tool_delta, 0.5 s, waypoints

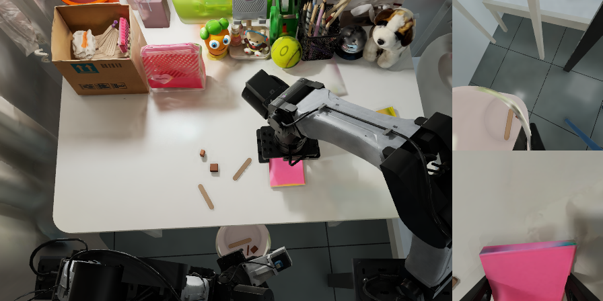R 82 837 251, 1 100 -3, 100 -1 5, 70. L 26 931 42, 46 78 42, 45 20 -87, 4. Camera 851, -5 95 30, 100 5 0

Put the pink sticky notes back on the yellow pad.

R530474451502512504495 L500500500500500500496
